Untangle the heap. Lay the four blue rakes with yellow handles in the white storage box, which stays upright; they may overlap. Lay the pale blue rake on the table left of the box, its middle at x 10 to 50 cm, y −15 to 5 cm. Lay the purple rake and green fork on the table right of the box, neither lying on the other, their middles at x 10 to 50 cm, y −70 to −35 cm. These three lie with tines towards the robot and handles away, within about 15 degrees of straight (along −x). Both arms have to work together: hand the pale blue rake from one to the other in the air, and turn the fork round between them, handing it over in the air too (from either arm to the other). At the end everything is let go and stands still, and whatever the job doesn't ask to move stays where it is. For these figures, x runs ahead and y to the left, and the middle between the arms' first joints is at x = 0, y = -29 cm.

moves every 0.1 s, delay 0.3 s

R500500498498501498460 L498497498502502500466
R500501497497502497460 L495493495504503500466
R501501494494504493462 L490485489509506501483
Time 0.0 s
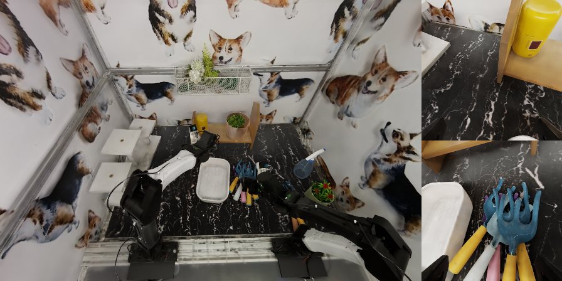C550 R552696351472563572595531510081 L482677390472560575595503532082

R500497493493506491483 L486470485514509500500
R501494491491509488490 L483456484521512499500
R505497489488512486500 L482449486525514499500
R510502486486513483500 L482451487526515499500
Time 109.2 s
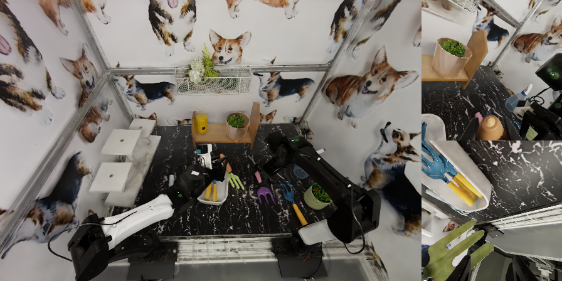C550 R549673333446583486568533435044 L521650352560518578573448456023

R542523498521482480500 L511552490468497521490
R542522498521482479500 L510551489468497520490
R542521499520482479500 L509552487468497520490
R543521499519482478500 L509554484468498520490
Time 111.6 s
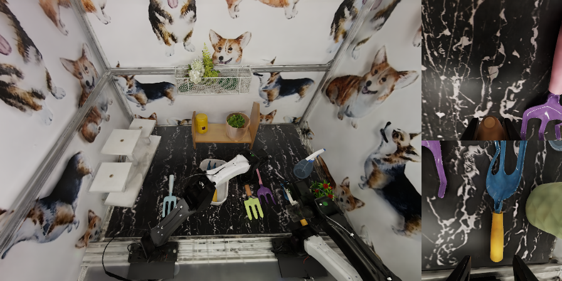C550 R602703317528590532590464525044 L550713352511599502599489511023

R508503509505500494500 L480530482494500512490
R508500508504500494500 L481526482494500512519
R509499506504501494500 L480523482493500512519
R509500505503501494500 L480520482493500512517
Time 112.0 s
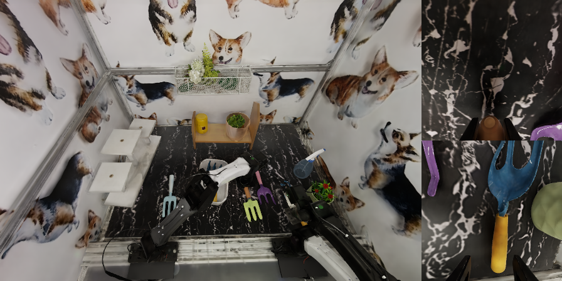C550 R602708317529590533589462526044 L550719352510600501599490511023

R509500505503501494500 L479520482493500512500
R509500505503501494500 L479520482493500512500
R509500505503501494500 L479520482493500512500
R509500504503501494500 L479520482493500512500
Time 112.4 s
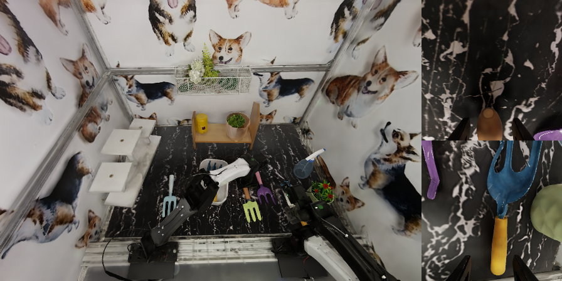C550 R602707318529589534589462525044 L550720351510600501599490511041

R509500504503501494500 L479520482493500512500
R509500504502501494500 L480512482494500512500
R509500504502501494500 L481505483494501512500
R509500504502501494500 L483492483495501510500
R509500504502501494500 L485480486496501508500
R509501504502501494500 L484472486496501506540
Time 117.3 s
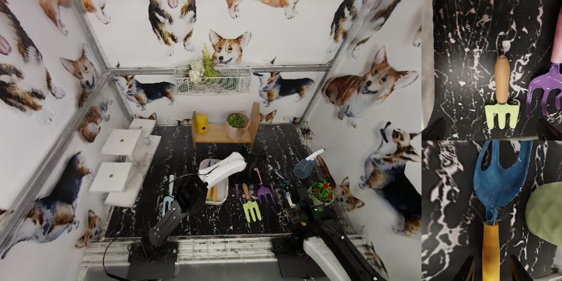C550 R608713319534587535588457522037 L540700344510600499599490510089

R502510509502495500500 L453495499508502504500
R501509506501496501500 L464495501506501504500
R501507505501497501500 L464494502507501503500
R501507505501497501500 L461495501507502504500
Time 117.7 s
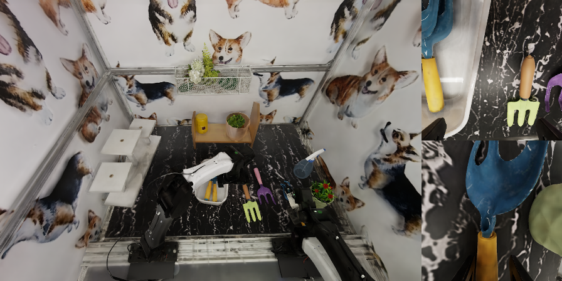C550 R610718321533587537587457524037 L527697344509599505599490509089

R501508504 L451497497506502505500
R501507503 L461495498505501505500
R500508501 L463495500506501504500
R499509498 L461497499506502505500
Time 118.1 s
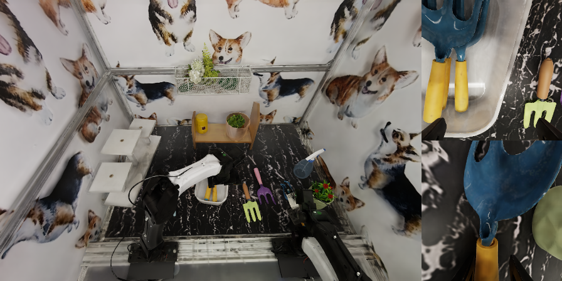C550 R612719322533586538586456524037 L514695343508599511599491508089

R499510497497498501500 L451499496506502506500
R499511495496499501500 L460498498505501506500
R498511494496499501464 L461497498505502505500
R498511493496499502464 L460498498505502505500
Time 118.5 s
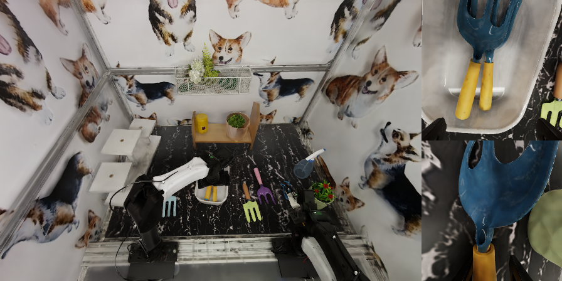C550 R612719323534585540586455524036 L503693343507598517599492508089

R498508494497499502480 L451500495505502506500
R498508494497499502480 L461499496504502506500
R498508494497499501480 L463499497505503506500
R498508494497499501490 L460501497504503506500
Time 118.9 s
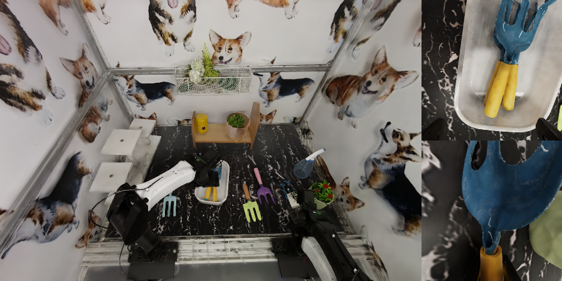C550 R612720323533586540586455525021 L491691342506597523599492507089

R498508494497499501490 L450502495504502506500
R498508494497499501490 L461501495503502506500
R496505494497499501490 L464500495504503506500
R495502494497499502490 L462502495504503506500
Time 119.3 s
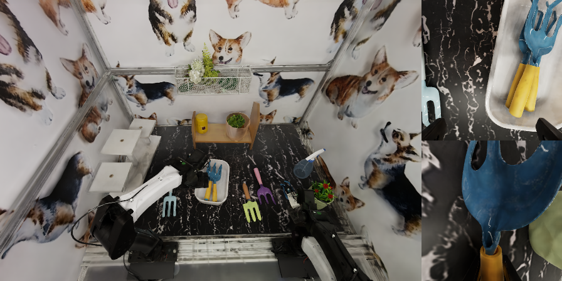C550 R612720323533586540586455525021 L481691342504596528600493507089

R494500494 L454504493504503506500
R494500494 L463502495503502505500
R492492495498500502490 L466502495503504505500
R490485495 L465504496503505505500
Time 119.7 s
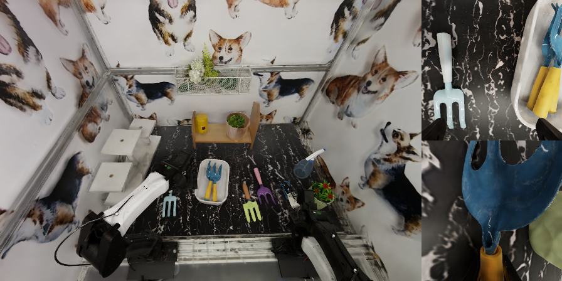C550 R612720323533586540586455525021 L469690341502594534600495507089

R490482497 L465505494502504505500
R491471499 L470504494502504504500
R493462500502503500490 L477503495501506503500
R493453501503503500490 L486505496500505502500
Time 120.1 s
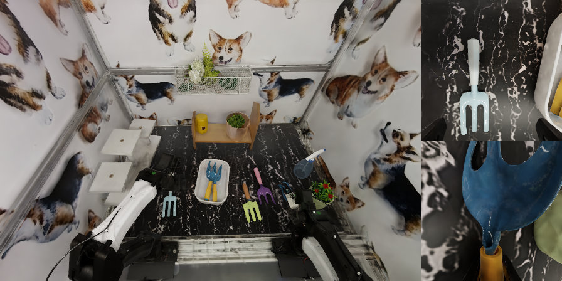C550 R609718322531587538586458528021 L456689341498592539600498508089

R494450499502504500490 L494505496499505501500
R497460497501504499490 L501506497498505500500
R489465497499505501490 L502506496498503500500
R481469499498505503490 L502506496498502500500
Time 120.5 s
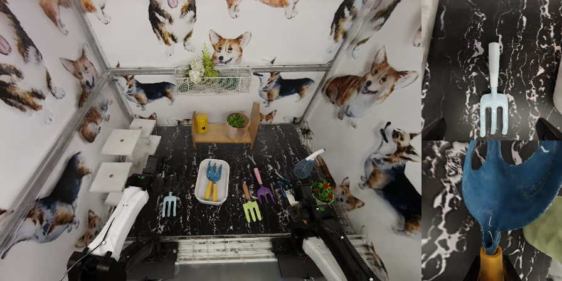C550 R606706323530587540586458528021 L450688340497591542600501507089

R483475500499505503490 L501506496497502500500
R478481505501508505490 L501505496
R473487506502510506490 L501505496
R466488509502510507490 L501505496
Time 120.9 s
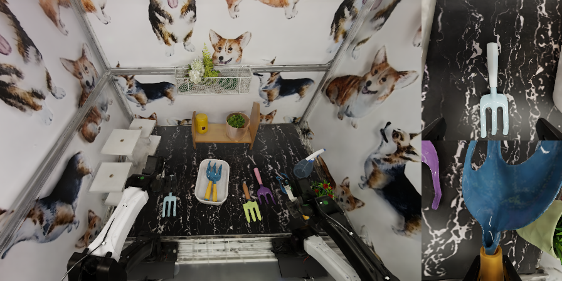C550 R599697323527588539586460531021 L450688340498591542600500505089

R462488513504511509490 L501505496
R462488514505513510490 L501505496
R459489515505512511490 L501505496
R469490513505510509490 L501505496
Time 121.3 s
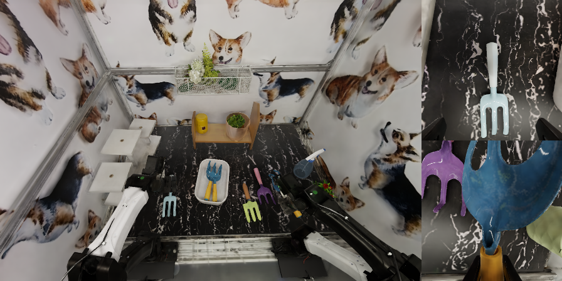C550 R589695325523591535589466529021 L450688340498591542600500504089

R466491514505510511490 L500505496
R462491515505509512490 L500505497
R452490517504508513490 L500504497
R461491514504507511490 L500503497
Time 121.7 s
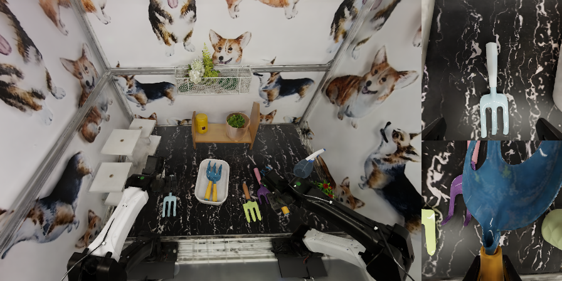C550 R579695327521592534593470522021 L450689340498591542600500503089

R461492514504507512490 L500503497
R459492514504507512490 L499503497
R452492516503507513490 L499503498
R460492514503506511490 L499503498
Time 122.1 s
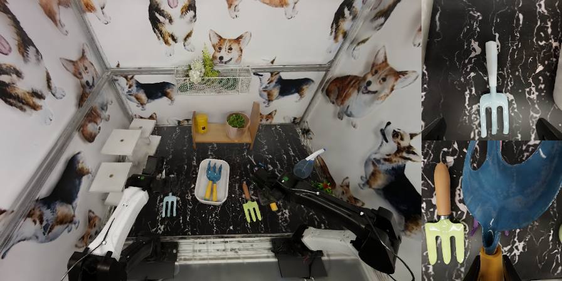C550 R568694331516593534596478517021 L450689340499591542600500503089

R460492513503506512490 L500503497
R458492513503506512490 L500503497
R450492515502506513490 L500503498
R459493513502505511490 L499503498
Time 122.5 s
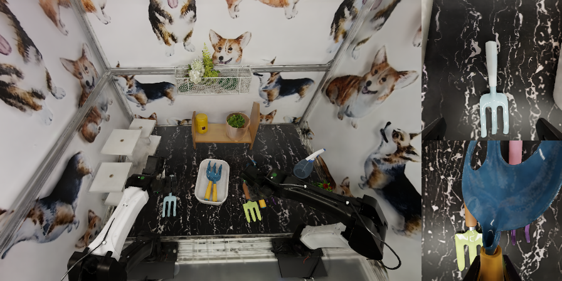C550 R557694334510593534598485512021 L450689340499591542600500503089

R459492513502505512490 L499503498
R457492512502505512490 L499503498
R449492514502505513490 L500502498
R458493512502505511490 L500502498
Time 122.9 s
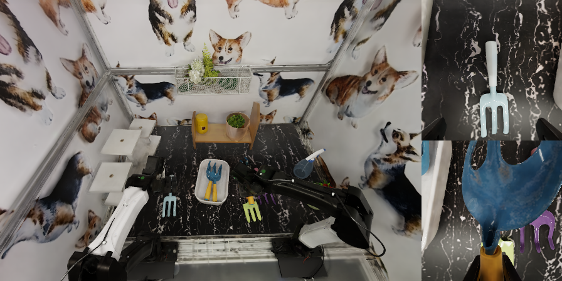C550 R546694337504594534599493508021 L450689340499591542600500503089

R458493512502505511490 L500502498
R457493513502505511490 L499502498
R449493515502505513490 L499502498
R458494512502504511490 L500502498
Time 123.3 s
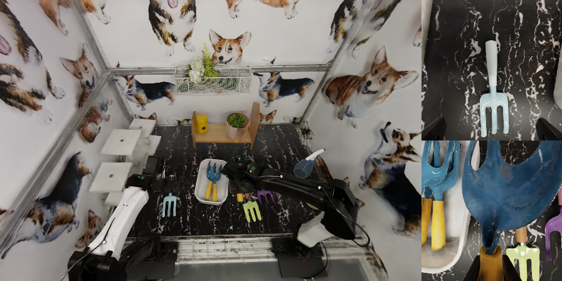C550 R533693341497594535600502504021 L450689340499591541600500503089

R459496511502504511490 L500502498
R461496510502505511490 L500502498
R459497511502504511490 L499501498
R465497509502503509490 L500501499
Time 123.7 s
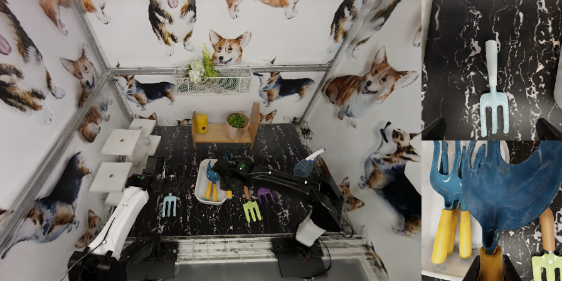C550 R523694344491593535600509500021 L450689340498591541600500503089

R471500508502503508490
R475501507502503507490
R478503506502502507490
R479502506502501506490
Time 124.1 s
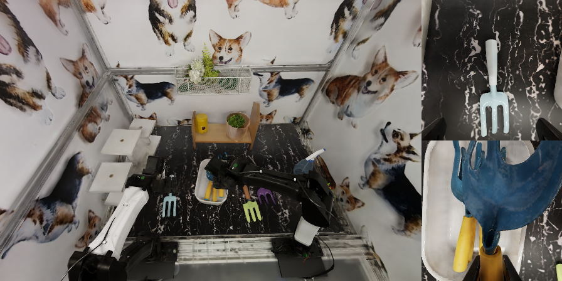C550 R514696346487592536599515497021 L450689340498591541600500503089

R481501505502501506490
R484502504501501505490
R486504503501500504490
R488505502501500503490
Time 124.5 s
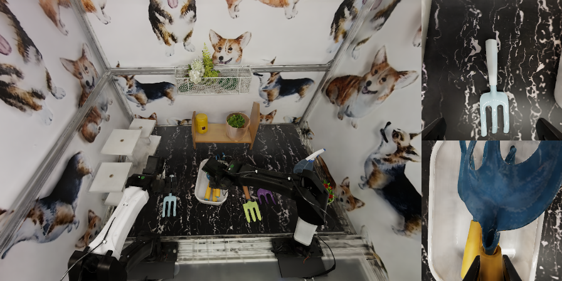C550 R512698347485592537598518496021 L450690340498591540600500503089

R490505502501500503490
R492504501
R493504500
R494504499
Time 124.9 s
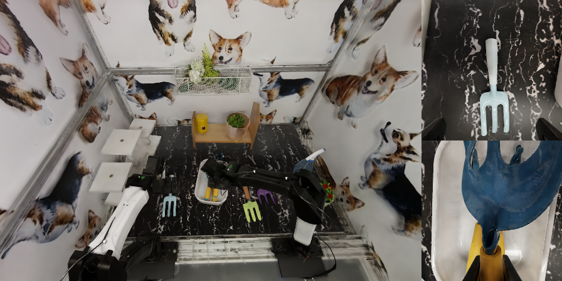C550 R510699348483591537598520495021 L450690339498592540600500503089

R495505499
R495505498
R495505498
R496505498
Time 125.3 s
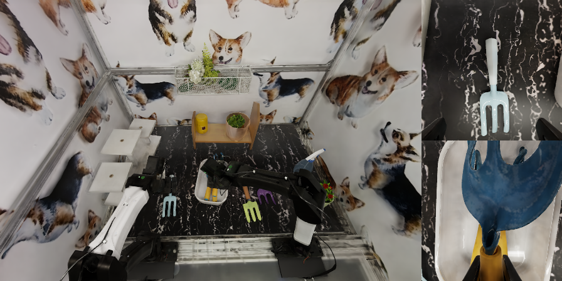C550 R509699348482591538598521495021 L450690339498592540600500503089

R496505498
R496505498
R496504499
R495504499
R496504499
R496503499
R497503499
R497503499
R497503499
R497503499
R497503499
R497503499
R498502499
hold
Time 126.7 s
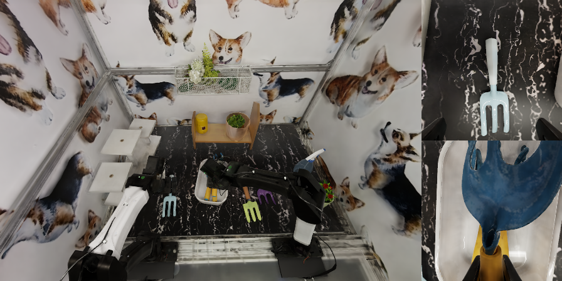C550 R508699348482591538598521495021 L450690339498592540600500503089

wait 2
R499502502501499501490
R498504504
R498511505502498501490
R498516507502497500490
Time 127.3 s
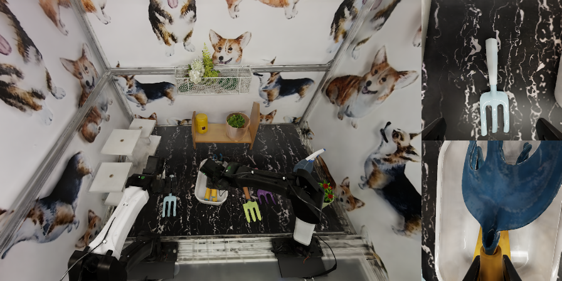C550 R508700348482591538598522495021 L450690339498592540600500503089

R500524506502497499490
R500527506502497499490
R500525505
R500521506501498500490
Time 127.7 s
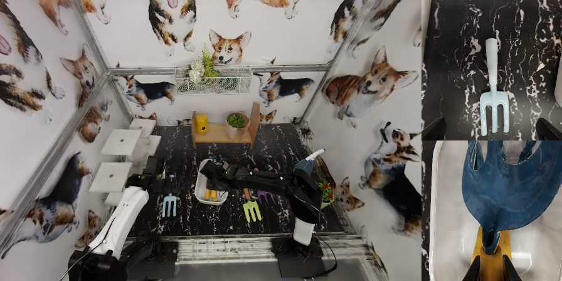C550 R508705348481591538598522497021 L450690339498592540600500503089

R499513506
R502515504
R504514502500499497514
R507513502500499496511
